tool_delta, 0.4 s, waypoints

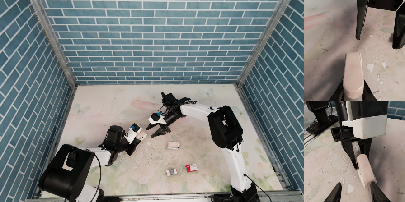R 7 790 455, -80 43 -43, -47 0 88, 45. L -61 834 435, 59 58 56, 70 -1 -71, 27. Camera 880, 1 77 64, 100 -2 0

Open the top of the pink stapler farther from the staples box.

R493505522501500500501 L480510513478502516494
